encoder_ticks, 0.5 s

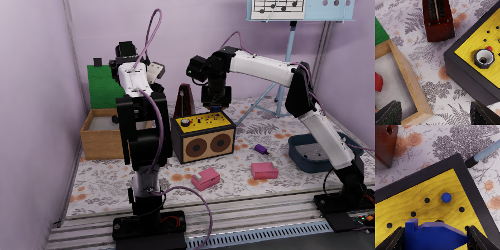R joints 53 133 139 -82 29 63, 362 37 184, 50 -14 -86, -25 -97 2, 41. L joints 6 62 64 -48 25 33, 302 265 265, 66 -36 -66, -56 -82 -11, 49. Camera -568 289 688, 84 -13 -52, -15 -99 1
2652,3565,3627,1113,2376,2765,41,2119,2753,2773,1499,2335,2419,49

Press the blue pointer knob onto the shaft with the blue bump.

2652,3548,3562,1155,2379,2771,34,2119,2753,2773,1501,2336,2419,50
